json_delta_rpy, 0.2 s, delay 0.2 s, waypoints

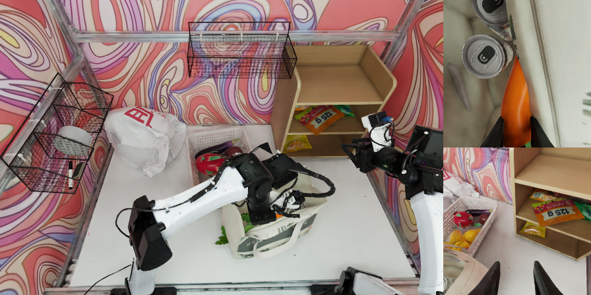R 322 -303 339, 82 38 -43, 42 -91 -1, 34. L 178 -52 199, 4 -19 -98, -99 -11 -2, 26. Camera -131 63 872, 65 0 -76, -1 -100 -1

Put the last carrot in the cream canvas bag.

{"right": {"position": {"x": 0.5, "y": -0.2, "z": -0.6}, "rotation": {"roll": -0.2, "pitch": -0.2, "yaw": -0.1}}, "left": {"position": {"x": 5.1, "y": 4.9, "z": -65.0}, "rotation": {"roll": 2.9, "pitch": 1.9, "yaw": -4.4}, "grip": 0.14}}
